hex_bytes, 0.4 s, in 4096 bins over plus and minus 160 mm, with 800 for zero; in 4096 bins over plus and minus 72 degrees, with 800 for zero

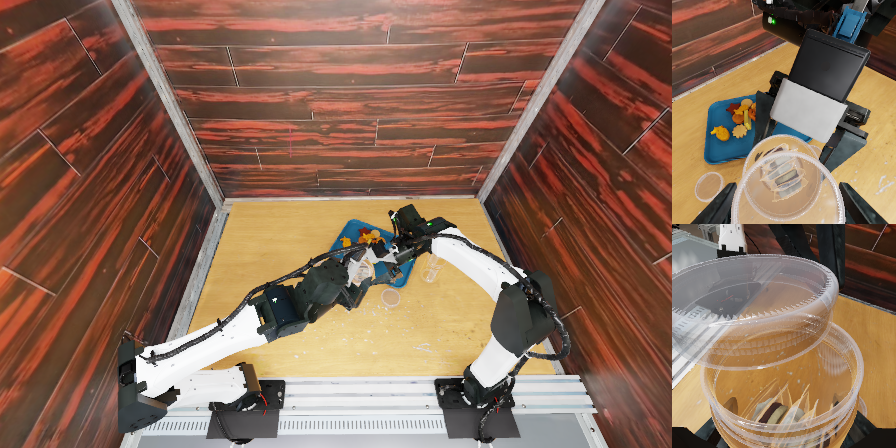R 68 655 366, -86 41 -29, -38 -15 91, 65. L 45 588 331, 57 47 68, 75 4 -66, 66. Camera 881, -1 77 64, 100 1 0

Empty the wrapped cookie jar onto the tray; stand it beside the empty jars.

7FF80B8017FA7FB7F375E8077F68037FA8027FCB90
